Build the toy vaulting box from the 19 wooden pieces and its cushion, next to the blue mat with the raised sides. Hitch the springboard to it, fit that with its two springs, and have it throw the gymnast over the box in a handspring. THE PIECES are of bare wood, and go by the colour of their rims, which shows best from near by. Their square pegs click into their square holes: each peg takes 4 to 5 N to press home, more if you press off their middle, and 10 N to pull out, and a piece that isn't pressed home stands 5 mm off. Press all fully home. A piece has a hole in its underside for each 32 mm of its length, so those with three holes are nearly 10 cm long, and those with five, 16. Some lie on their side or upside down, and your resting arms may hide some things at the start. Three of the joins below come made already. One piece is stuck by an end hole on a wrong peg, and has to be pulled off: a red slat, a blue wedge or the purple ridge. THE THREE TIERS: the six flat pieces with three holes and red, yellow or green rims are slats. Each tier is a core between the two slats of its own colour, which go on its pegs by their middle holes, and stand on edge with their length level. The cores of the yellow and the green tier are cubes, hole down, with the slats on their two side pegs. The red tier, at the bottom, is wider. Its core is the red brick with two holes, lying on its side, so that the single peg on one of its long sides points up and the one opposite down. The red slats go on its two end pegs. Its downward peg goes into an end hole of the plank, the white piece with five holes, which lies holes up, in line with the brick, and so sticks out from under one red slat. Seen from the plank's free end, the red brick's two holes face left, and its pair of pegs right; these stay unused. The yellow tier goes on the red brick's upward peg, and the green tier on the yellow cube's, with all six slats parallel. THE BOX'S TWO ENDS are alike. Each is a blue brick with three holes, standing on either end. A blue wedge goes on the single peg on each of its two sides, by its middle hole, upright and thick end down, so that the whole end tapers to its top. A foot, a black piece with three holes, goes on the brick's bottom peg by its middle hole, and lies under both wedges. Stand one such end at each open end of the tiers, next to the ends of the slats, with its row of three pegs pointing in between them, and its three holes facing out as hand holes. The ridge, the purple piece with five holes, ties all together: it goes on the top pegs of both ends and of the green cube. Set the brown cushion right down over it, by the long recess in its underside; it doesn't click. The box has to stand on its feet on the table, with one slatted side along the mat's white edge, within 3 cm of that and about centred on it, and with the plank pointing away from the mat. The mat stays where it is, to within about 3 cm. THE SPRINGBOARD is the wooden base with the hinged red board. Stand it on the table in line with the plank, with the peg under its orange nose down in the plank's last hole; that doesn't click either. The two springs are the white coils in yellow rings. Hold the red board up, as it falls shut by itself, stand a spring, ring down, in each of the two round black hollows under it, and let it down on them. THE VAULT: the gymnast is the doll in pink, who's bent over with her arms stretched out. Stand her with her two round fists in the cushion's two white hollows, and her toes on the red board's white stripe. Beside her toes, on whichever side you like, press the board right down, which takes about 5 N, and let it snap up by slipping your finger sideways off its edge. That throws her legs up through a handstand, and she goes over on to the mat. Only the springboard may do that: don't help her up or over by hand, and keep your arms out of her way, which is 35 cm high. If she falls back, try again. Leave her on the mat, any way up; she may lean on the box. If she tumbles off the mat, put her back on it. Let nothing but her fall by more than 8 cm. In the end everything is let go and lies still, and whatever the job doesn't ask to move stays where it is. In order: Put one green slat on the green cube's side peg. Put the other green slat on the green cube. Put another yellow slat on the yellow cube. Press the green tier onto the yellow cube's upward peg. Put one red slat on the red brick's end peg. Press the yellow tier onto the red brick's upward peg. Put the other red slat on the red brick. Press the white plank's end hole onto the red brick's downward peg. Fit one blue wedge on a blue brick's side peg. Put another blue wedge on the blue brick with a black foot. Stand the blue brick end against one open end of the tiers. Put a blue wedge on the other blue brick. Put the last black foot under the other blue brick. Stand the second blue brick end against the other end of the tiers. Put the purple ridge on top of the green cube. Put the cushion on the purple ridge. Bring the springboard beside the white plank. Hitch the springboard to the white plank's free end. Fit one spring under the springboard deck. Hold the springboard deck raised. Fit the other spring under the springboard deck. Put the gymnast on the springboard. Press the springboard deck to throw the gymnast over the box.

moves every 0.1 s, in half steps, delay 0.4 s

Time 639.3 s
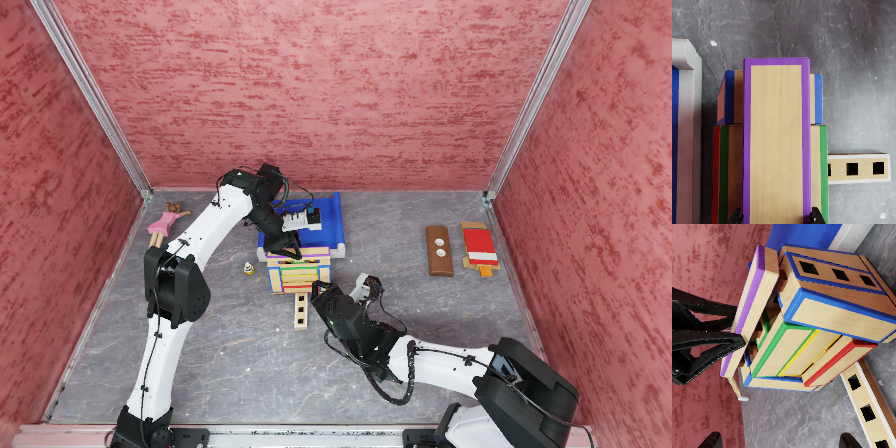C549 R490684360460541582539589476057 L477688389550585486504482402031

L503490506506502499490
L503490506506502499490
L503492506506500499490
L503494508506500499490
L501496510506500499490
L501496512506500499490
L501496512508500499490
L501496514508500499490
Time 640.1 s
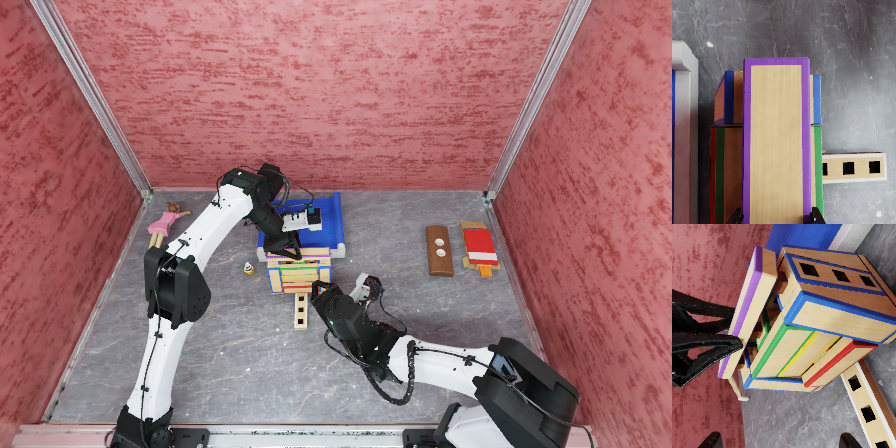C549 R490684360460541582539589476057 L477688388550585485503481402031

L501498514508498499490
L501498514508498499490
L501498516508498497490
L501498516508498497490
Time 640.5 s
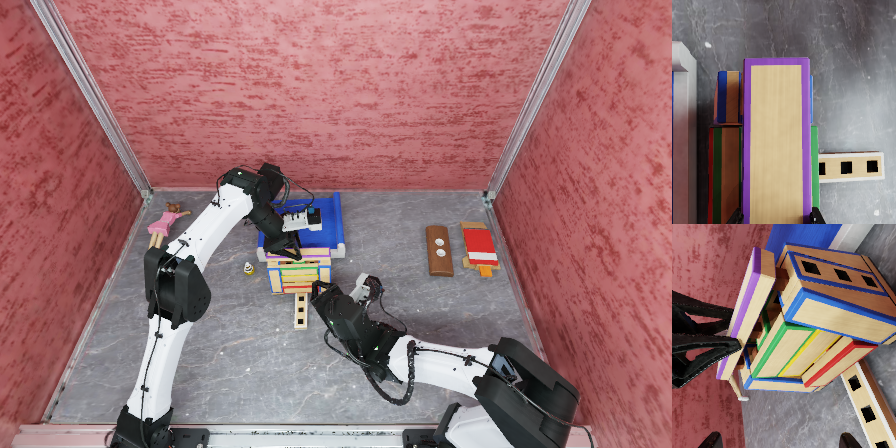C549 R490684360460541582539589476057 L477687388550585485503481402031

L501498516508498497490
L501498516508498497490
L501498516508498497490
L499498514506498497490
L499496512
L499496508
L499496506
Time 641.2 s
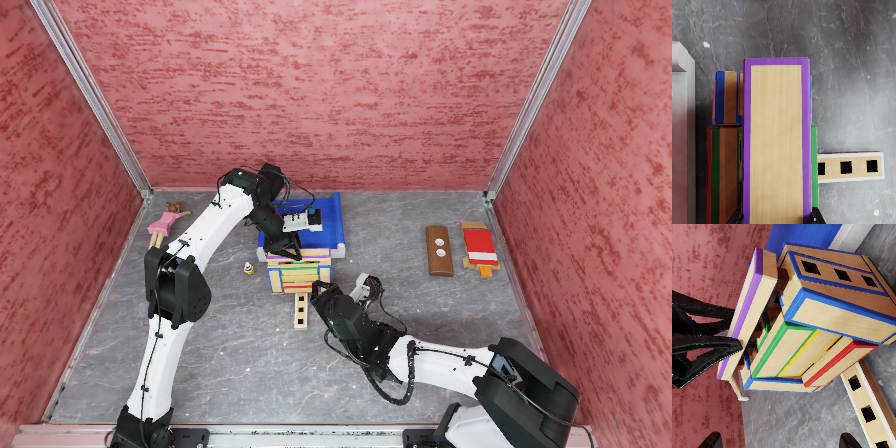C549 R490684360460541582539589476057 L478687388550585485502482402031

L499496508
L499496508504498500490
L499496510
L497496512
L497496510
L497496510
L497496512
L497496512504496500490
L497494512506496499490
L497496512
L497496510
L497496508
L497496508
L497496508
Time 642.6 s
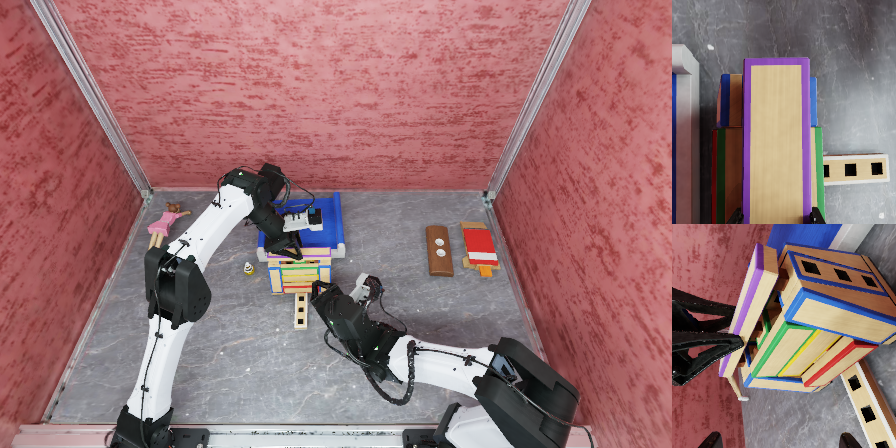C549 R490684360460541582539589476057 L478688388550585486502483402031

L497496508
L497496508
L497496508
L496494504
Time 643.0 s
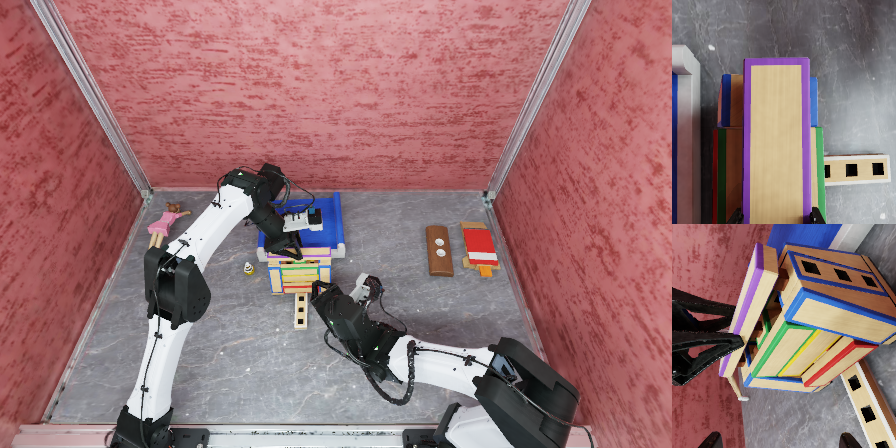C549 R490684360460541582539589476057 L478688388550585486502483402031

L498492502
L498492502
L498492502
L498492502
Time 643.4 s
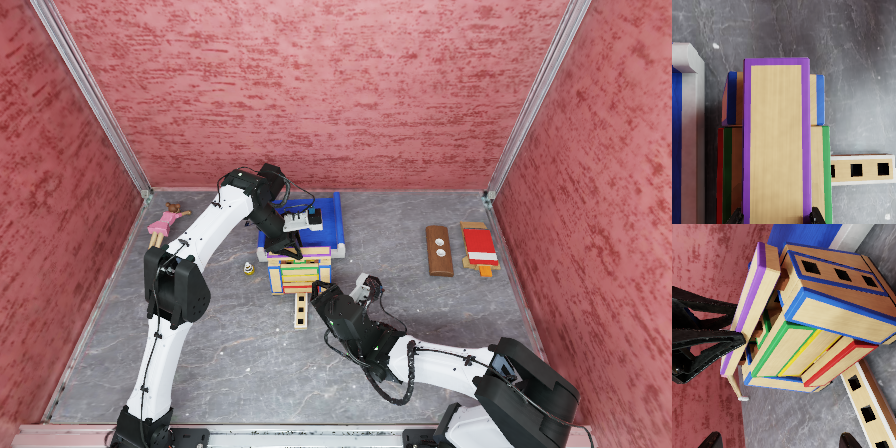C549 R490684360460541582539589476057 L477688389550586488503484401031

L498492502
L498492502
L498492502
L498492502
L498492502
L498492502
L498492502
L500492500500500498490
L500492496498500498490
L499492494
L499492492496500498490
L501492492
L501492494
L501492494
L501492494
L501494494
L501494494
L501496494
L501496494
L502498496
L501500494496500500490
L501500494
L502498496
L502498496
L502498496
L502498496
L502498498
L502498498
L504498496
L502498498
L504498496
L504498496
L502498498
L502498498
L504498498
L502498498
L504498496
L504500498
L504500498
L504500498
L504500498
L504500498
L502500498
L504500498
L504498498
L504498498
L504500498
L504504498
L504506498
L504508498
L502510498
L502510496494502501490
L502508496
L504506498
L504508498
